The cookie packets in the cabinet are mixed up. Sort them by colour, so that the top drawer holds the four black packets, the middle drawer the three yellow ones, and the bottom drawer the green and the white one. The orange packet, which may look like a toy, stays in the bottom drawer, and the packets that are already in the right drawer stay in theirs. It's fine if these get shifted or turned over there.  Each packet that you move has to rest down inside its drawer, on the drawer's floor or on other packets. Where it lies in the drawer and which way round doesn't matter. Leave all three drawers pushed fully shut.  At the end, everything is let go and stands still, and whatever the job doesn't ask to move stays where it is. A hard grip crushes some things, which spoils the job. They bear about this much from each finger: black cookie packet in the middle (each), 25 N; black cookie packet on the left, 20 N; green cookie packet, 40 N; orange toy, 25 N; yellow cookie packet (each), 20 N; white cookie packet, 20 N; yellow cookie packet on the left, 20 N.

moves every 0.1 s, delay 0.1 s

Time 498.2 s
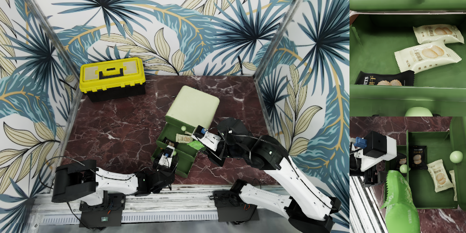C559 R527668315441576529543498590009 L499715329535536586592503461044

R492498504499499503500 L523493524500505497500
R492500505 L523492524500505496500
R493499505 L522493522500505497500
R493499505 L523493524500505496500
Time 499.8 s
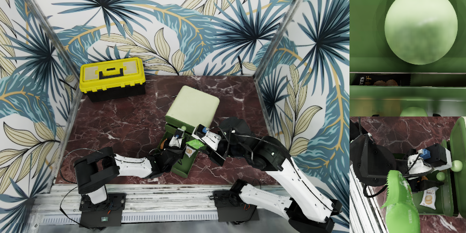C559 R525667315439574528541500591009 L510715349536537586592502460044

L508493502501504497500
L508493502501503497500
L508493502501503497500
L508493502501503497500
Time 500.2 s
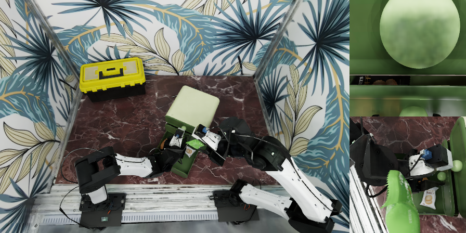C559 R525667315439574528542500591009 L510714349536537585592503460044

L508494502500503497500
L507494502500503497500
L507494502500503497500
L507495501500503497500
L507495501500503497500
L507495501500503497500
L507495501500503497500
L507495501500503497500
L506495501500503497500
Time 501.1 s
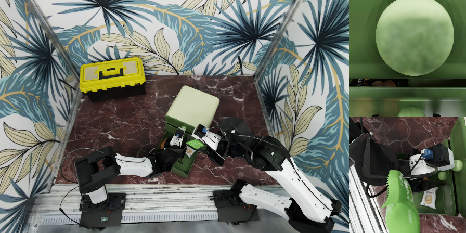C559 R525667315439574528542500591009 L511714349538537585591502459044

L504496501501502498500
L503496501
L502496501
L502497501
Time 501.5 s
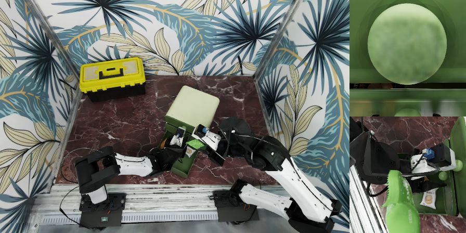C559 R525667315439574528542500591009 L511714349539537584591501458044

L502497501
L502497501
L502497501
L502497501
L502497501
L502497501
R498510502498497495500 L495497487
R496520504495495491500 L488498474
R494528505493493487500 L480499464
R494533505492492485500 L475497458
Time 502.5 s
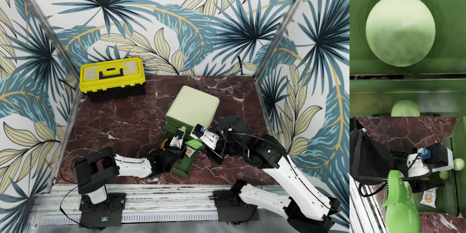C559 R524671317443579524540501592009 L510714344541537583589502455044

R496532503493491486500 L473495460500497498500
R497531502493490486500 L471498462500496499500
R498528501494490487500 L468503462500495500500
R497530502493490486500 L466506461500495502500
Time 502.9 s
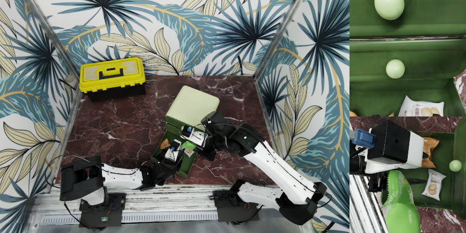C559 R521682320455589513533503594009 L506711330544534583588499453044

R498530502493490486500 L465507463499494503500
R498532501492490485500 L464506464500494503500
R498532501493490485500 L462508465500493503500
R499532502493490484500 L461511466501493504500
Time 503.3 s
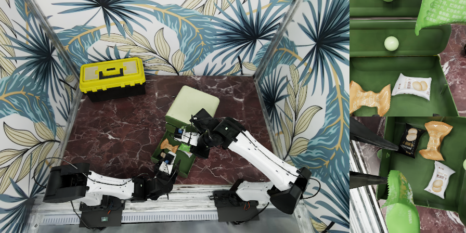C559 R519692322467594502527508596009 L501710316546534582588497452044

R499536501494491485500 L463522474501493505500
R498540500494491486500 L464532482502493505500
R498537498496491489500 L467536489502493505500
R497538498498493492500 L474542496503494504500
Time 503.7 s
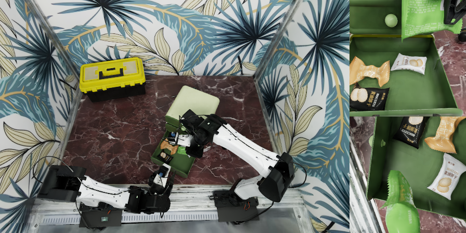C559 R518704323480598493522512597009 L496717306544536582588497453044

R496539498500495495500 L481543501503495502500
R495533498500496496500 L485537505503495501500
R494533498501497497500 L489519504502496498500
R493531499501497499500 L493502503502497495500
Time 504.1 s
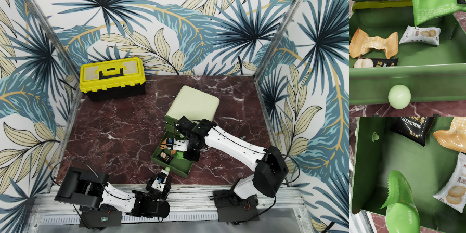C559 R516716322484598491519512597009 L493730306541538583589503455044

R494531498 L493496503502497496500
R495523499 L489499503503497499500
R494519499 L488500503503497501500
R495516498 L487501503503497502500
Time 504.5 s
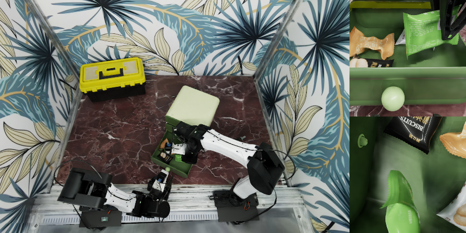C559 R515724322484598491518512598009 L494729306543537583589498455044

R497516497 L487501504503497502500
R498515496 L487501504503497502500
R499512496 L487501504503497502500
R500511496 L487501503503498502500
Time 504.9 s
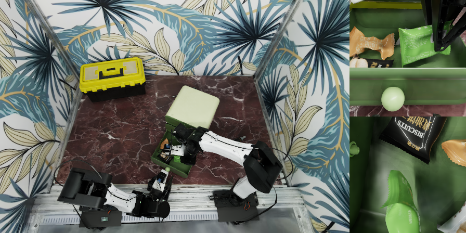C559 R514728322483598492517511598009 L494729306543537583589497455044

R500511495 L487501503503498502500
R501512495499500497500 L487502503503498503500
R501512495499500497500 L487502503503497503500
R501509495499500497500 L487502503503497503500
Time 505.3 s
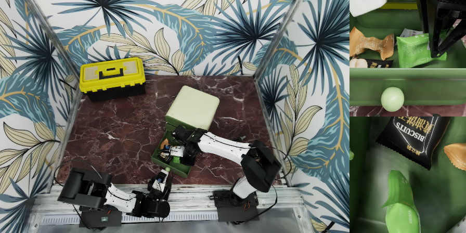C559 R514730322482598492518511598009 L494728306543537583589497455044

R502506495499499497500 L487502503503498503500
R502504495499499497500 L487502504504498503500
R503504495499499496500 L487502504504498503500
R503504495499499496500 L487502503504498504500
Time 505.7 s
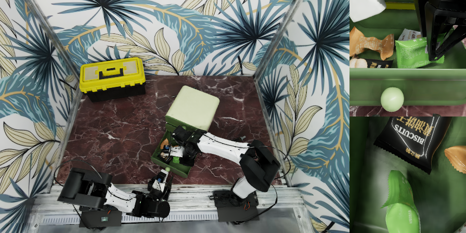C559 R513731322482598493518511598009 L495728306543536583589495455044

R504504495499499496500 L486503503504498505500
R504504495499499496500 L486503503504498505500
R504504495499499496500 L486503504504497505500
R504504495499500496500 L486503504504497505500
R504504495499499496500 L486503504504497505500
R504504495499499496500 L486503503504498505500
R504504495499499496500 L486503503504498505500
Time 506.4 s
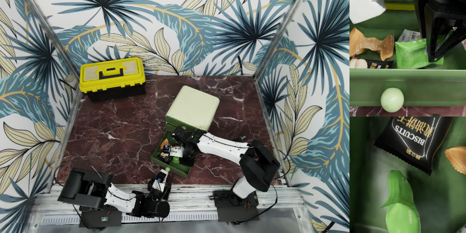C559 R513731322482598493518511598009 L494728306542536583590496456044

R504504495499499496500 L488503503503498504500
R504504495499499496500 L488503503503498504500
R504503495499500497500 L488503503502498504500
R504502496499500497500 L489503503502498503500
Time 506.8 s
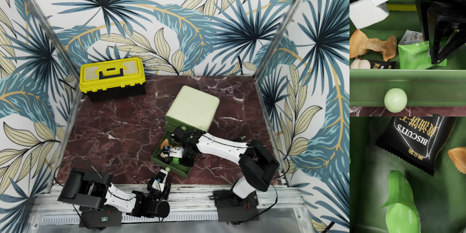C559 R513732321483598493517510598009 L494728306542536584590497456044

R504501497 L489503503502498503500
R504500497 L490502502502499502500
R503500498 L490502502502499502500
R503500498 L490502502502499502500
